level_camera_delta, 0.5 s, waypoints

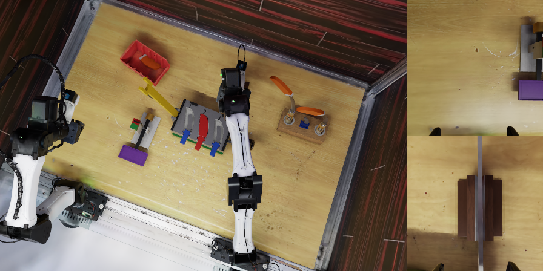R 106 1322 436, 11 88 46, 96 2 -27, 48. L -401 1206 296, 14 91 39, 94 0 -34, 50. Camera 1469, 0 98 21, 100 0 0

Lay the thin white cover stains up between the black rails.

R505533509497500497501 L500501499500499501500
